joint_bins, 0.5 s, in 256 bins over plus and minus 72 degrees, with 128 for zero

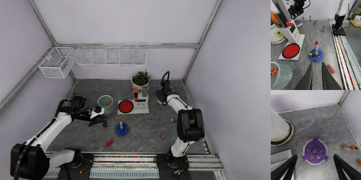R joints 6 97 67 -21 13 14, 450 -298 134, 65 -16 -74, -24 -97 1, 91. L joints -8 68 48 -49 57 65, 206 130 192, 6 -86 -51, -100 -7 1, 20. Camera -132 -64 886, 64 0 -77, 0 -100 0

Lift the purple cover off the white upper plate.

128 128 129 127 128 128 255 128 128 128 128 128 128 53
